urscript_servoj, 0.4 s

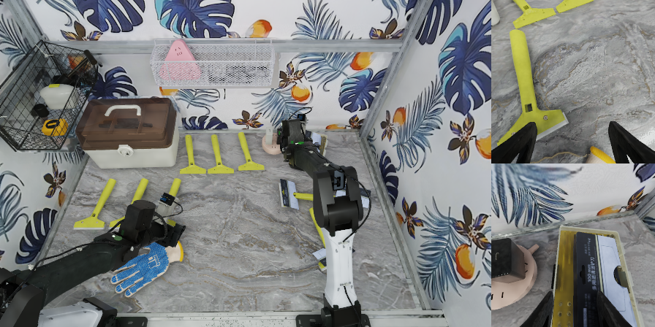R joints 10 129 99 -12 27 12, 599 -279 90, 72 -33 -61, -31 -94 14, 46. L joints -25 71 26 -1 3 1, 289 163 62, 62 -33 -71, -46 -89 1, 77. Camera -128 -61 883, 62 -1 -78, -1 -100 0
servoj([0.1671, 2.2552, 1.7321, -0.2170, 0.4657, 0.2133]) # right
rq_move(128) # right
servoj([-0.4323, 1.2316, 0.4595, -0.0089, 0.0450, 0.0236]) # left
rq_move(41) # left

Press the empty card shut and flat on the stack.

servoj([0.1491, 2.2748, 1.7472, -0.2038, 0.3781, 0.3214]) # right
servoj([-0.5846, 1.1034, 0.3913, 0.0302, 0.1521, 0.0971]) # left
rq_move(38) # left
